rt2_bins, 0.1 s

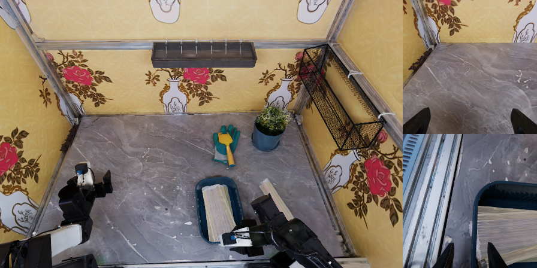R 85 -149 83, 5 66 -75, 98 11 16, 37. L 332 344 115, 96 7 -27, 6 -100 -3, 92. Camera -114 -39 882, 64 -2 -77, -3 -100 0

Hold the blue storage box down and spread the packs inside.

0 128 131 125 128 127 128 154 128 128 128 128 128 128 0
